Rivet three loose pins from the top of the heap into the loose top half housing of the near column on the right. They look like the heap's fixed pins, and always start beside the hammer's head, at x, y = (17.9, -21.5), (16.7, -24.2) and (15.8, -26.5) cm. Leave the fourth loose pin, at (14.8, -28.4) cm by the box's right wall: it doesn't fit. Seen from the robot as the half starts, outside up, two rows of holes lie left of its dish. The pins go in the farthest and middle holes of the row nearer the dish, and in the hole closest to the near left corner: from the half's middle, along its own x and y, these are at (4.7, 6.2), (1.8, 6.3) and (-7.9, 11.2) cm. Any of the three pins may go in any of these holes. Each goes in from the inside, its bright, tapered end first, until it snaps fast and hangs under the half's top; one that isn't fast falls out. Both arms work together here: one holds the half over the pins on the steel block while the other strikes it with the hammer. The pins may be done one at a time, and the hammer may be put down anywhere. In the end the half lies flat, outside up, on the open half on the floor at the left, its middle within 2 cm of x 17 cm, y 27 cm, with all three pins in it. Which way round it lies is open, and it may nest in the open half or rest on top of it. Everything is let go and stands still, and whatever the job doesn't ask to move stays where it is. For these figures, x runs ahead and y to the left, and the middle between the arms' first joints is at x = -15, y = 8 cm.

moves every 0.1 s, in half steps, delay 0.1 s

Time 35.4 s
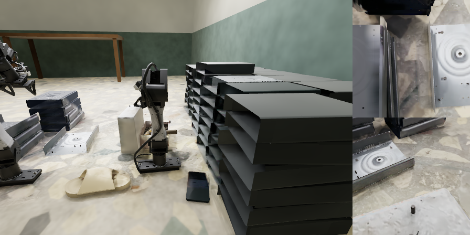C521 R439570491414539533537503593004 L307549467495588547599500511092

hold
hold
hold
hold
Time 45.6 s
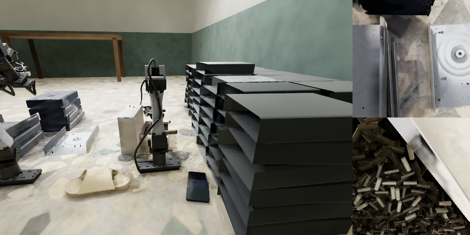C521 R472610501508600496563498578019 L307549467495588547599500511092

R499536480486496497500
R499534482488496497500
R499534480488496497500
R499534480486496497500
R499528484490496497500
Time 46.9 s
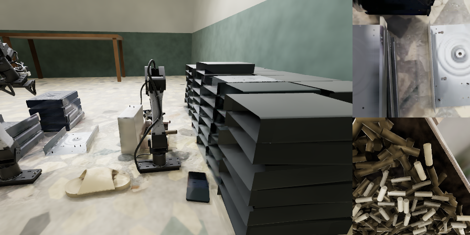C521 R472614499511599491561500579004 L307549467495588547599500511092

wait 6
R504484498502502504500
R510466497505502508500
R508446499515504519500
R502426502526506528500
R492404507541508539500
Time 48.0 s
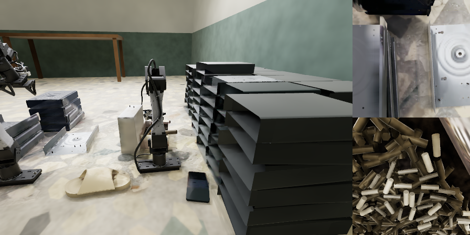C521 R473611497506600492562503579004 L307549467495588547599500511092

R479396510550508548500
R468396506554508556500
R462396501555508560500
R458394497553508562500
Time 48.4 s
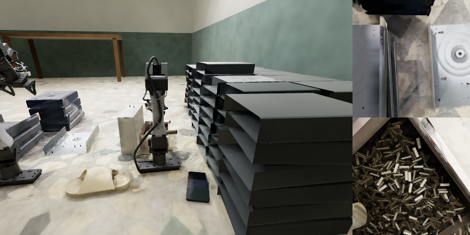C521 R471598498482596520566497575004 L307549467495588547599500511092

R456392497553508564500
R456390497553508566500
R455390493551508566500
R455388489549508569500
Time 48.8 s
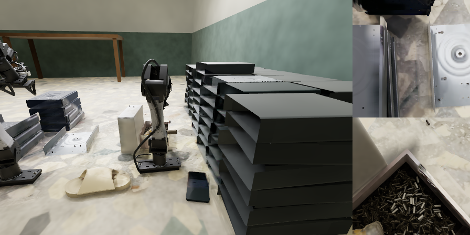C521 R465583499456574551571494570004 L307549467495588547599500511092

R455388485547506569500
R455396485541498567500
R453406483535490566500
R451428488527476560500
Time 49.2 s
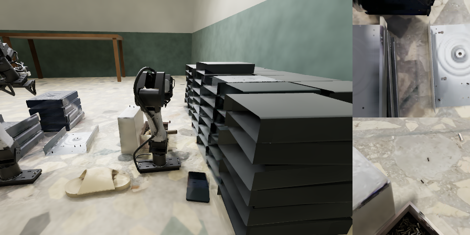C521 R460571501440544567572494569004 L307549467495588547599500511092

R451442488520464555500
R449460492511456543500
R448480496505452536500
R450490498502458526500
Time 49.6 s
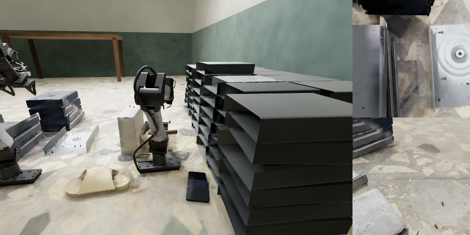C521 R453566503422521559560498580004 L307549467495588547599500511092

R450496496499466520500
R458498495499478512500
R468504496497488508500
R482506497496494506500
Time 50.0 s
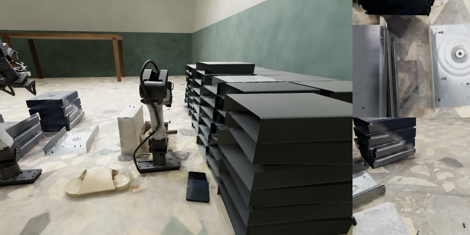C521 R446568504413515548548500588004 L307549467495588547599500511092

R492506499496498504500
hold
R498492498
R498486500
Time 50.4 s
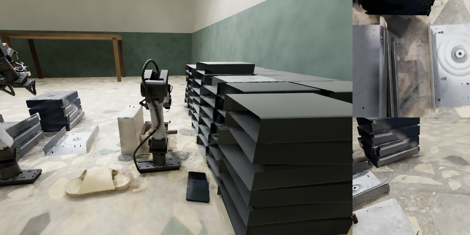C521 R445571504413515547547502588004 L307549467495588547599500511092

R500486500
R500486500
R500484500
R500486500
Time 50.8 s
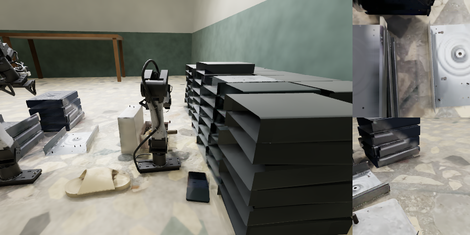C521 R445571504413515547547503588004 L307549467495588547599500511092

R500486500
R500486500
R500488500
R500488500
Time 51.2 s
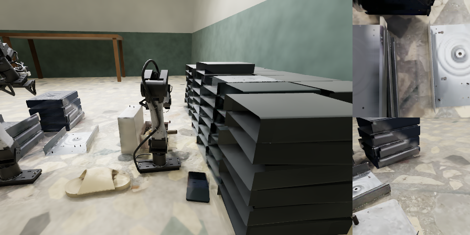C521 R445571504413515547548504588004 L307549467495588547599500511092

R500488500
R500488500
R500492502
R500494502
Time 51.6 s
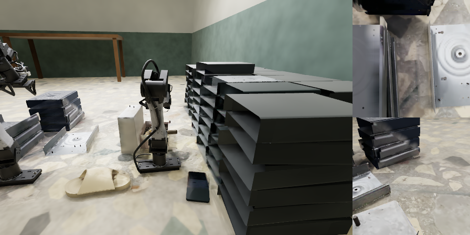C521 R445570503413514547548503588004 L307549467495588547599500511092

R500494502
R500494502
R500496502
hold
hold
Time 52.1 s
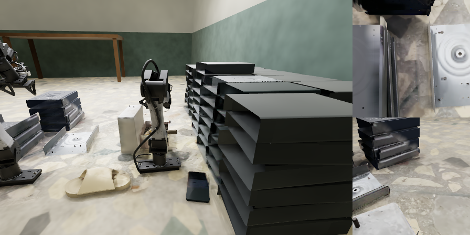C521 R445569504413514547548503588004 L307549467495588547599500511092

hold
R500504500
R498508500
R498512500
R498518500
R498524498
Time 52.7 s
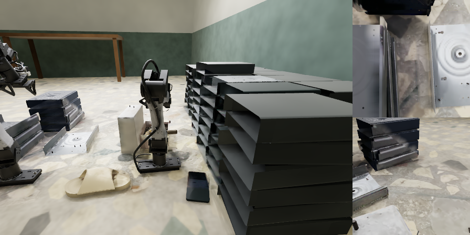C521 R445568504413513547548500588004 L307549467495588547599500511092

R498528498494500500500
R498532498492500501500
R498536496490500501500
R498540496488500501500
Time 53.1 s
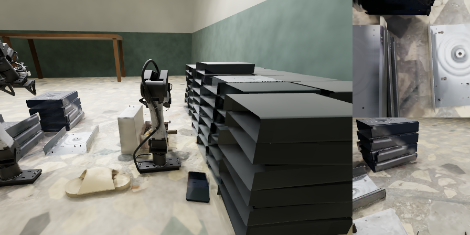C521 R445567505413511548548497588004 L307549467495588547599500511092

R498542494488500501500
R500542494486500501500
R500542494486500501500
R498542494486500501500
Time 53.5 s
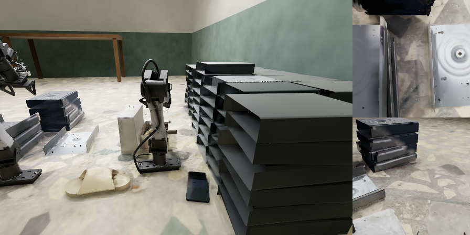C521 R445568505413511548548496588004 L307549467495588547599500511092

R500542494486500501500
R500540494486500501500
R498530494490500501500
R500516496494500500500
R500510498
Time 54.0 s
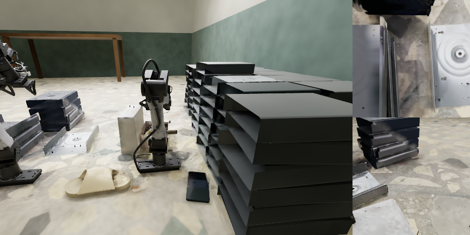C521 R445572504413513547548501588004 L307549467495588547599500511092

R500506498
R500506498
R500506498
R500506498
R500506498
R500506498
R500506498
R500506500
R500506498498500500516
R500506498498500500516
R500506498496500500509
